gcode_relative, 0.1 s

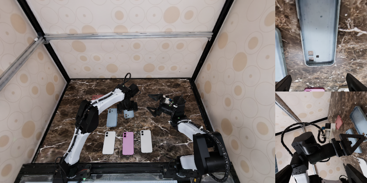R 340 -137 212, 54 83 -14, -31 5 -95, 94. L 357 5 69, 4 -3 -100, 13 -99 4, 94. Camera -133 -62 885, 64 0 -77, -1 -100 0

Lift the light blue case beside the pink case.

T1 G91 G1 X0.0 Y0.0 Z0.0 A0.0 B0.0 C0.0 S94.6
T2 G91 G1 X6.2 Y-0.1 Z-0.1 A0.0 B0.0 C0.2 S94.4
